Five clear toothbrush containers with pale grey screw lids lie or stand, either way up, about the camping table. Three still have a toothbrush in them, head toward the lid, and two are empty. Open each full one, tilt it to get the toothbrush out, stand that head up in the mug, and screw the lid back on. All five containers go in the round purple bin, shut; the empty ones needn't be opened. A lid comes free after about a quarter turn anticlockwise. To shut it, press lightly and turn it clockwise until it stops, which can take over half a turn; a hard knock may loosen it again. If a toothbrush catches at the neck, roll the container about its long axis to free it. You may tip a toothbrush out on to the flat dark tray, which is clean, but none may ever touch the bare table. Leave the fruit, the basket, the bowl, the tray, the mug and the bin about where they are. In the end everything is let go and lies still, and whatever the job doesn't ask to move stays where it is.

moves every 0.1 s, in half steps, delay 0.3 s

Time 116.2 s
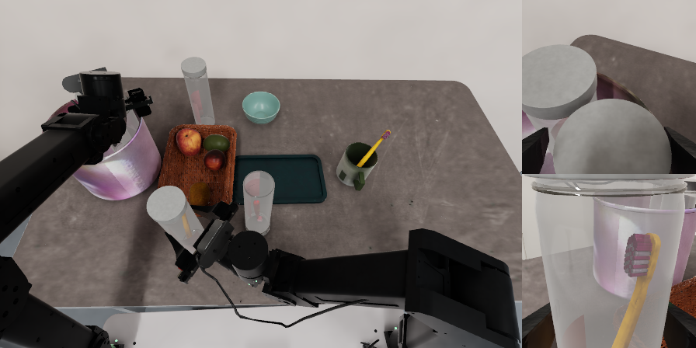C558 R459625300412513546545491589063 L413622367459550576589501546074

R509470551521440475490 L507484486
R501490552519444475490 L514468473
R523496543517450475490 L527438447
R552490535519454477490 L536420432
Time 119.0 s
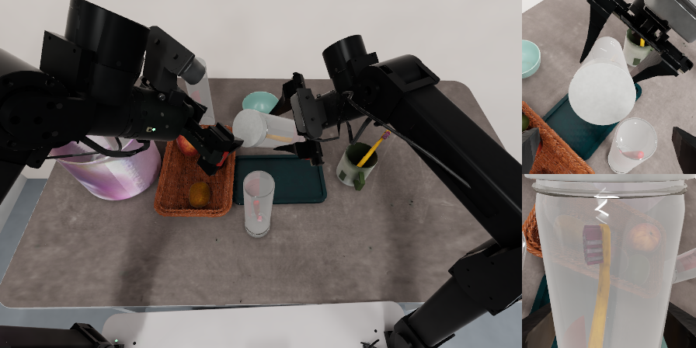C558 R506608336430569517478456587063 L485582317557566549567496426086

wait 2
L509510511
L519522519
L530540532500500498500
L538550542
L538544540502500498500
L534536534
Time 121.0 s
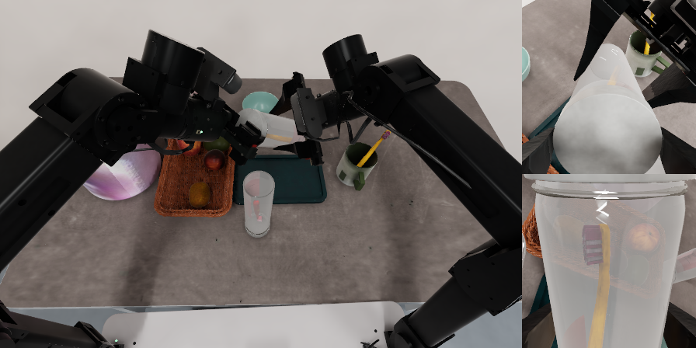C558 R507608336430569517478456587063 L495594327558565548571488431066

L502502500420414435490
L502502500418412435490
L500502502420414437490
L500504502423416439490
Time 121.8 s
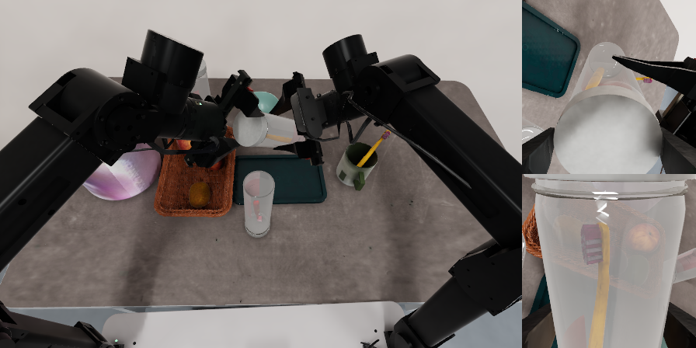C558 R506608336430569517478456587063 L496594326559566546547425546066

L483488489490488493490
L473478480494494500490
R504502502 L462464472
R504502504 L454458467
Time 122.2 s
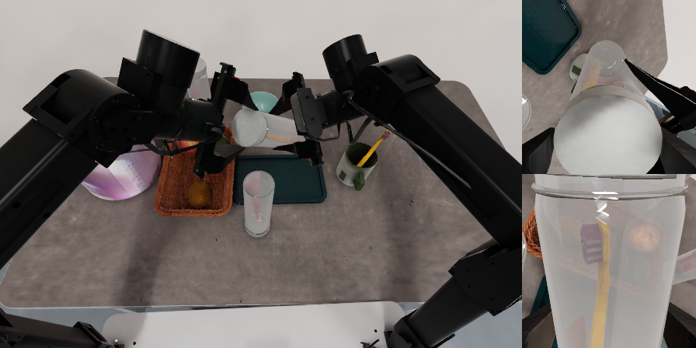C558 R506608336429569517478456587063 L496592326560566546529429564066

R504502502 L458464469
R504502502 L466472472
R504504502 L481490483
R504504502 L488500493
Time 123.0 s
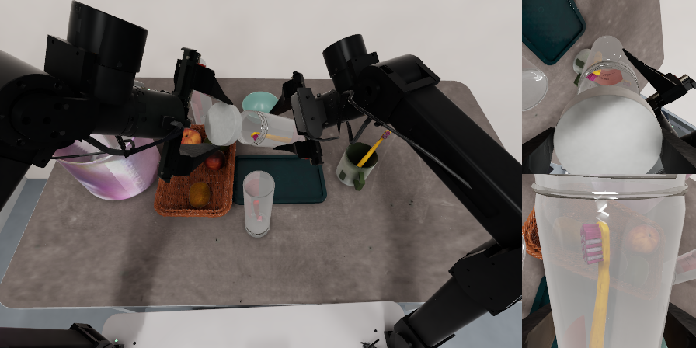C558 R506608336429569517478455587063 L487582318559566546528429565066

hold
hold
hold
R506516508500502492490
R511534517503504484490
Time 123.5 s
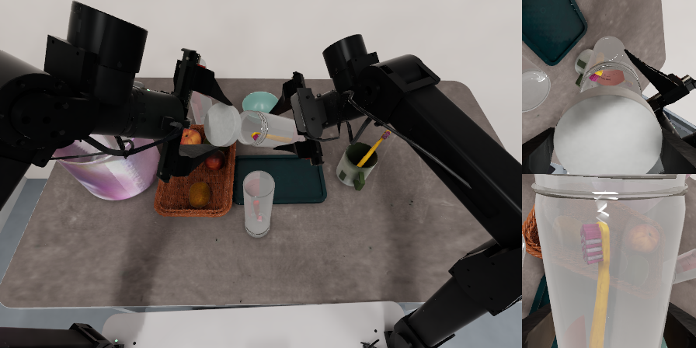C558 R506608336429569517478455587063 L486583318559566546529430565066

R520566535504506468490
R527588548502506458490
R537608556503506448490
R543614559503506444490
R545614559505506442490
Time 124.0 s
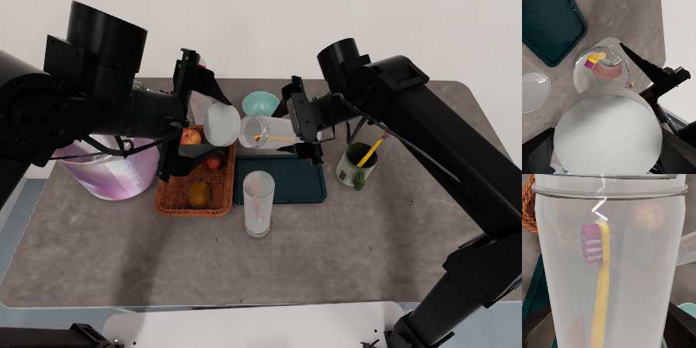C558 R510618342442579521474458587063 L486583318559567546529430565066

R545612559505506442490
R547610559505506442490
R549610559505506442490
R543594549503504450490
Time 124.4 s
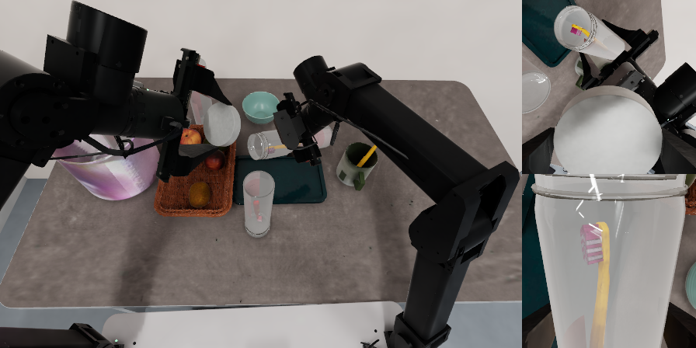C558 R518639353474594525464467587063 L486583318559567546529430565066

R538578538503504456490
R521542519508502464490
R510516505512500469490
R498500500514498471490
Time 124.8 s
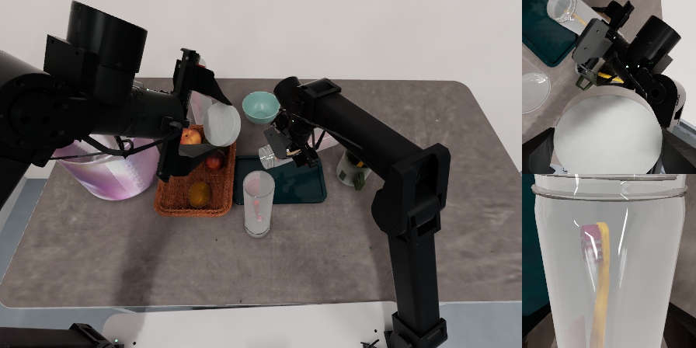C558 R525657363505596527458478588063 L486583318559567546529430565066

R498500500514500473490
R504504500511502477490
R504504498509502479490
R504504500507502482490
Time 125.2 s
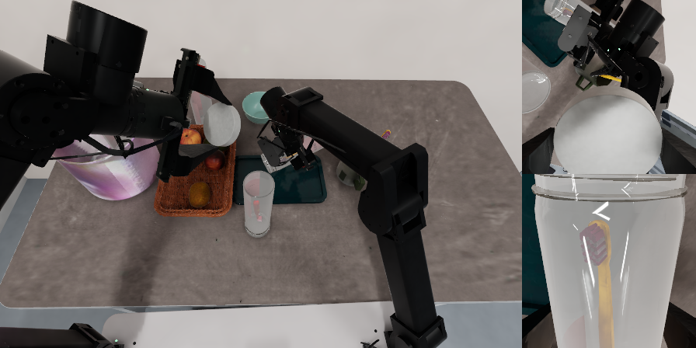C558 R525658363522591535452479585063 L486583318559567546529430565066

R502504500507502486490
R506504500502502492490
R508504500502502494490
R514504503
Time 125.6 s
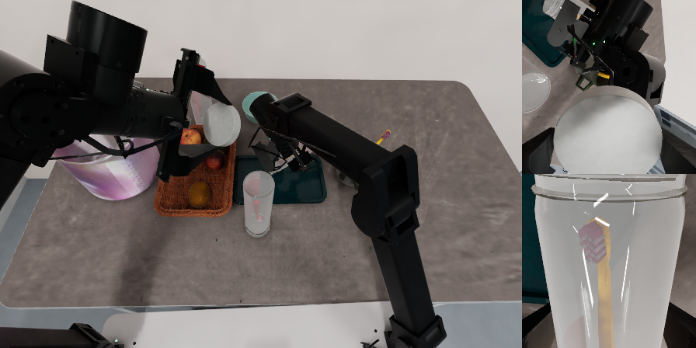C558 R525658363530587539450480584063 L486583318559567546529430565066

R518502505
R527498510502498496490
R533494512504496494490
R541494514504494494490
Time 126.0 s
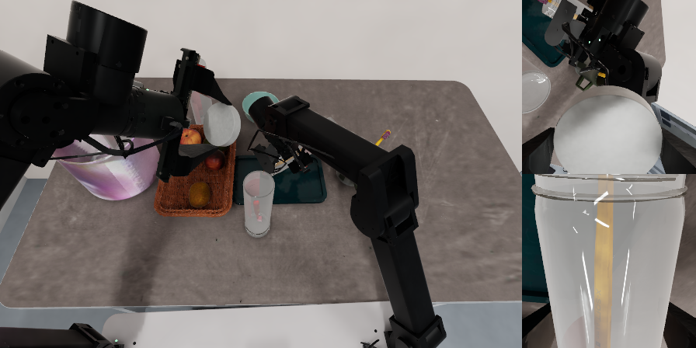C558 R527659363532587539451480585063 L486583318559567546529430565066

R545494517504494492490
R549492519504494492490
R549492519504494492490
R547494517504494494490
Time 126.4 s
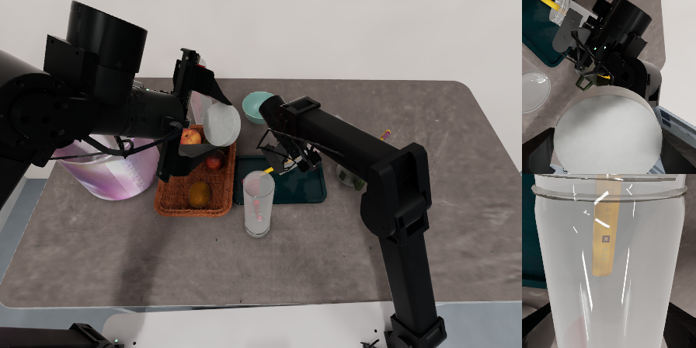C558 R534658365532585541448480583063 L486583318559567546529430565066

R547494517506494494490
R531486510513488487490
R518480505517484477490
R506474502522484473490
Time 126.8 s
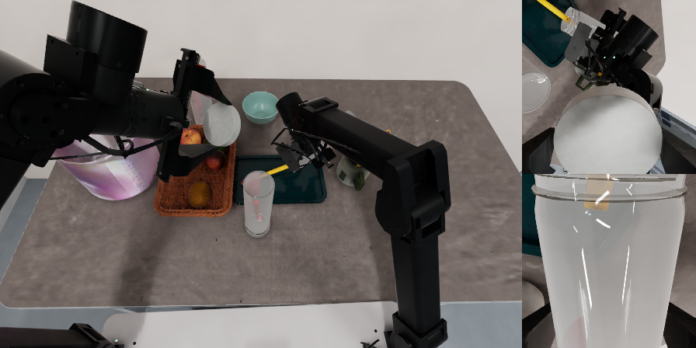C558 R543658368533584544445480581063 L486583318559567546529430565066

R504474504522484471490
R508474504522486473490
R510474505521486475490
R508476502519488477490
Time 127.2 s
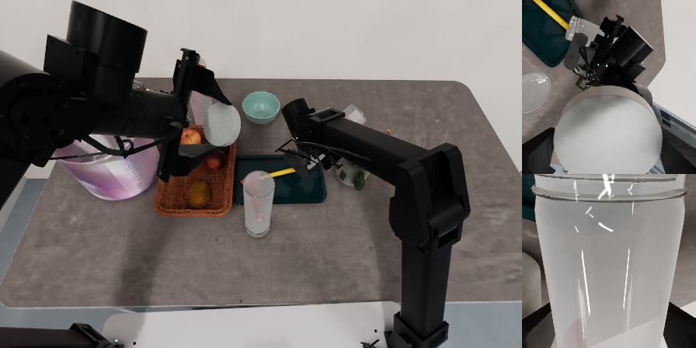C558 R545655367539573555434480573063 L486583318559567546529430565066

R504476504517490479490
R502480504515492485490
R504484502513494489490
R502488502508498492490
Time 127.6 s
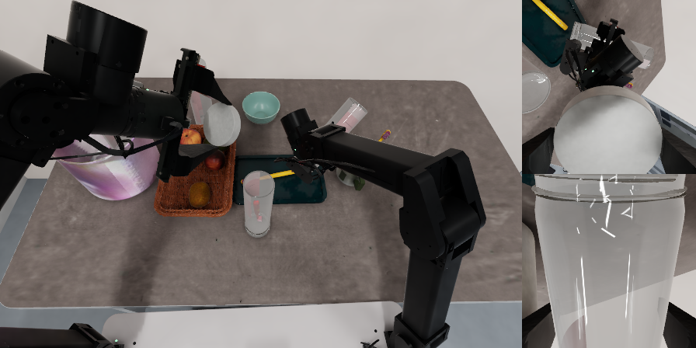C558 R547652367543562566426483565063 L486583318559567546529430565066

R502490504504500494490
R500494502
R502496502
hold
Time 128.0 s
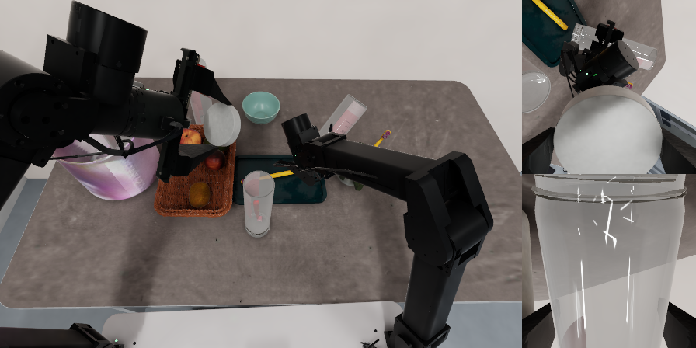C558 R547650368543557570423483562063 L486583318559567546529430565066

hold
hold
hold
hold
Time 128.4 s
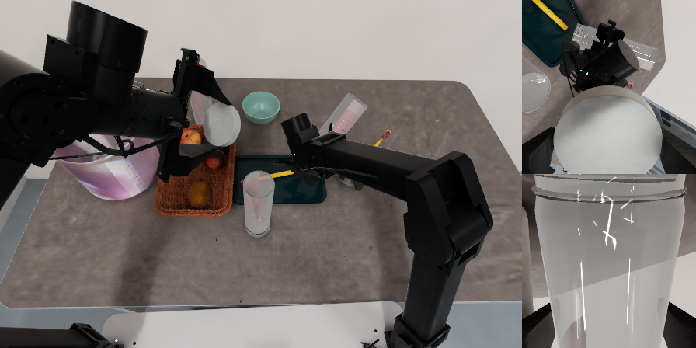C558 R547650368544556570423483562063 L486583318559567546529430565066

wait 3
R502480498
R506460498
R504436494498498508490
R503424490497498516490
R485438477490496533490
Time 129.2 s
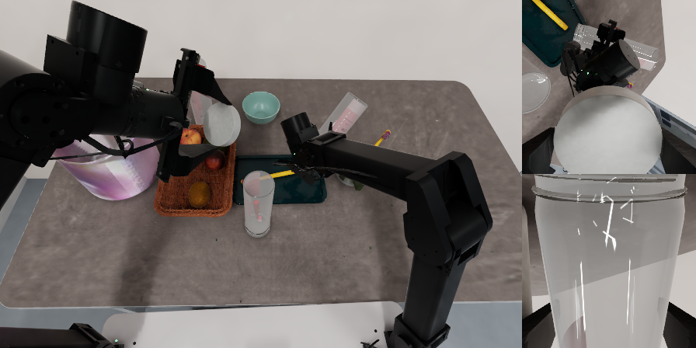C558 R547647368544556570423484562063 L486583318559567546529430565066

R468458466483494549490
R451476455476494561490
R445482451476494565490
R439482448474496567490
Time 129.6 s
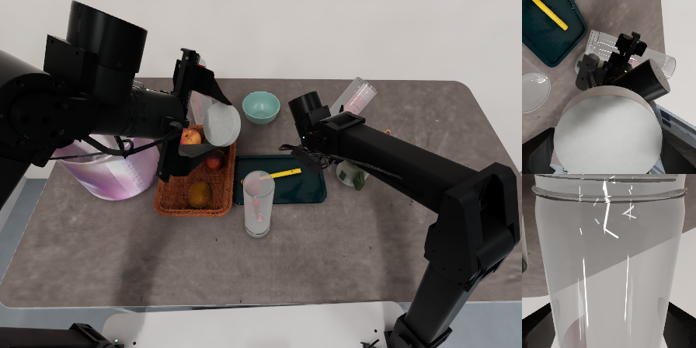C558 R545634365532565569425473560063 L486583318559567546529430565066

R437478450472498566490
R435470450470498564490
R433466446468498564490
R431460444466498564490
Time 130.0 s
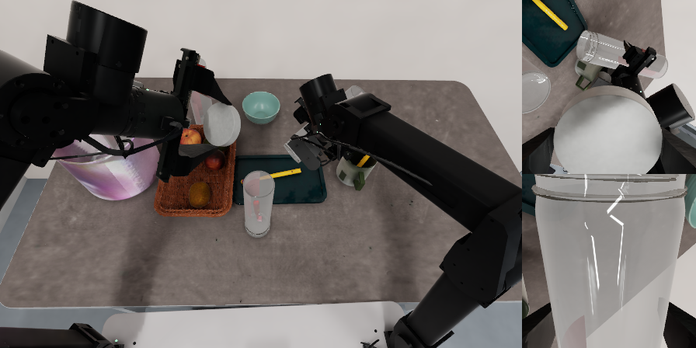C558 R534630358501581559438454563063 L486583318559567546529430565066

R429454442464498564490
R429448440462496564490
R430442438462496562490
R433438440463496558490
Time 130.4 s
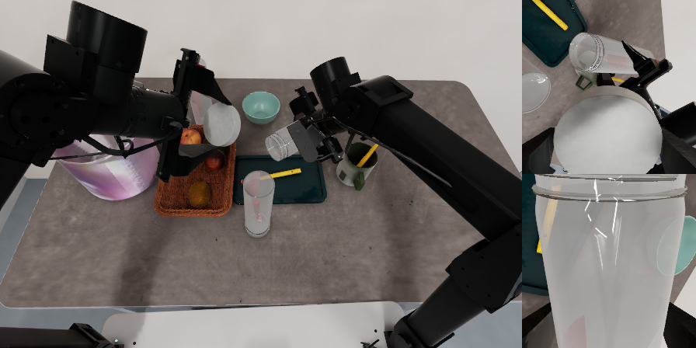C558 R523623350469584544456446572063 L486583318559567546529430565066

R437436442463496554490
R453448453467496544490
R464458464474496535490
R481474477485498519490
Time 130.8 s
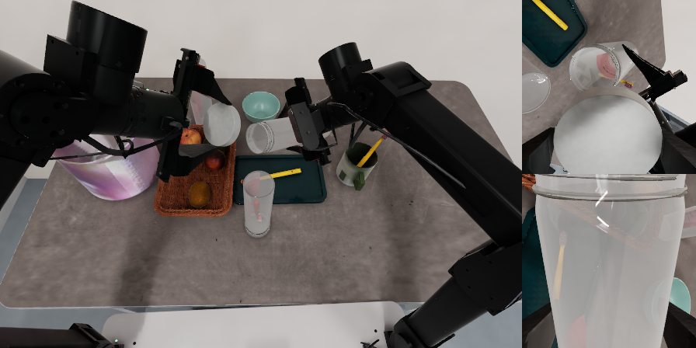C558 R511613341441576527472449582063 L486583318559567546529430565066

R491486485491498512490
R497492490494498506490
R497492490496498506490
R496492492496498506490
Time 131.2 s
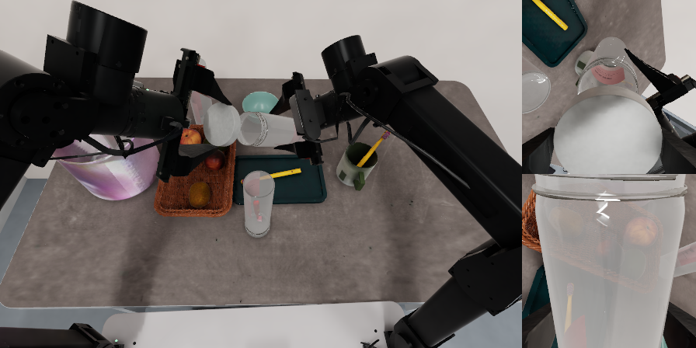C558 R507609337431570520477454586063 L486583318559567546529430565066

R496494492496498506490
R498492494
R500494496
hold
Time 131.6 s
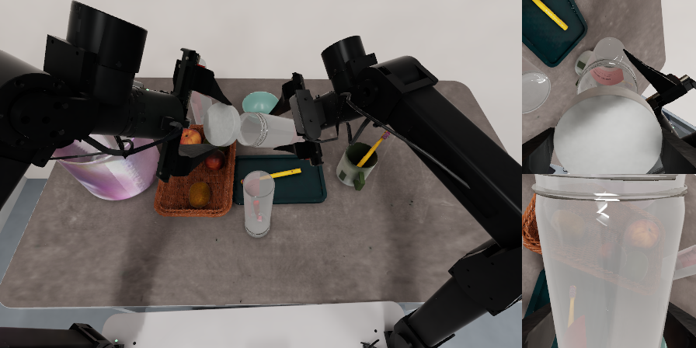C558 R506609337430569518477455586063 L486583318559567546529430565066

hold
hold
hold
L512512509502500500506
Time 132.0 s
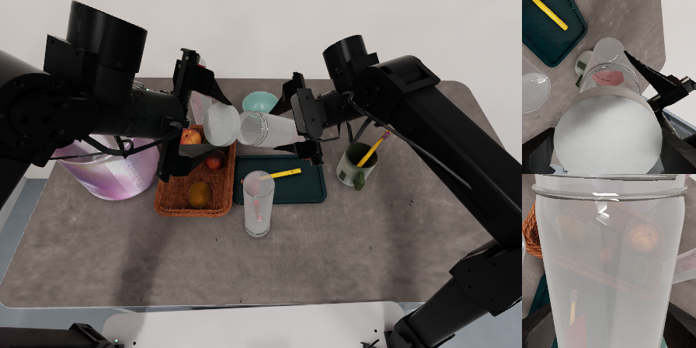C558 R506608336429569517478455587063 L486583318559567546529430565066

L523522517
L534534528
L540538532502498500500
L536536530
L531528526
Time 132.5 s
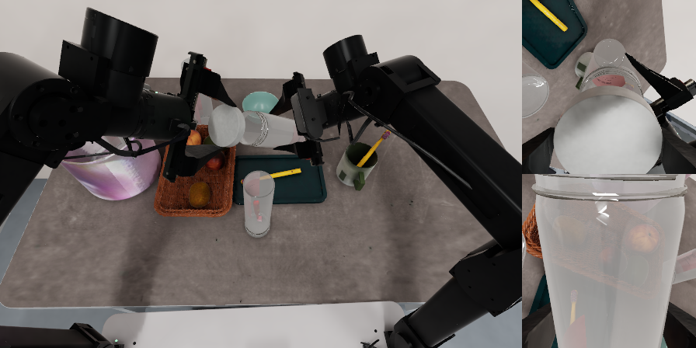C558 R506608336429569517478455587063 L489586321558567546529430565066

L523520519
L521518515
L515518513
L511516511
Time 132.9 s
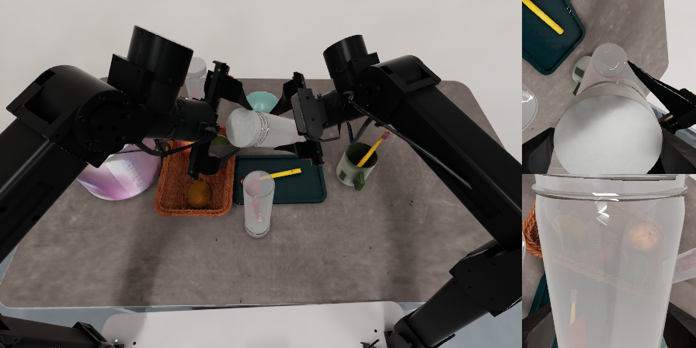C558 R507608336430569518478455587063 L495592325558566547529429564066

R496500500 L506510508511512511500
R494498498 L504510506525526521500
R494498498 L504508504550554543500
R494498498 L502506504569576558500
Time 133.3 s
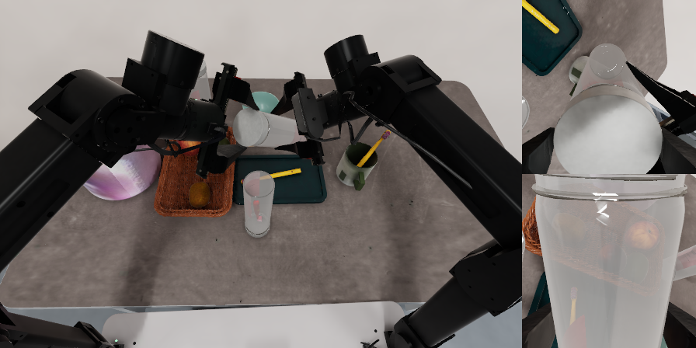C558 R507608337430569518478455587063 L497594327558566547531428562066

L500506504580588567500
R496498498 L500506504584592569500
R496498498 L500506504584592571500
L502506504584592571500
